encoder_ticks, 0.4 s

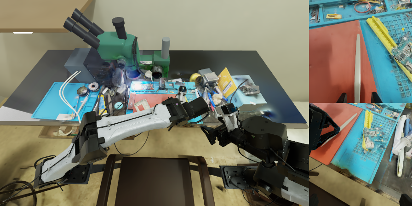R joints 48 44 27 -28 14 16, 199 -241 102, 64 35 -68, 45 -89 -4, 94. L joints -68 149 136 -53 -30 -51, 300 -112 40, 59 -14 -79, -20 -98 2, 30. Camera 53 -2 541, 48 2 -87, 2 -100 -1
2591,2549,2355,1733,2205,2229,94,1276,3740,3592,1441,1711,1471,30

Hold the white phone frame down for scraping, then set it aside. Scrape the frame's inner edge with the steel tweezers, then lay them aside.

2591,2552,2350,1730,2214,2221,94,1266,3569,3365,1454,1696,1447,45
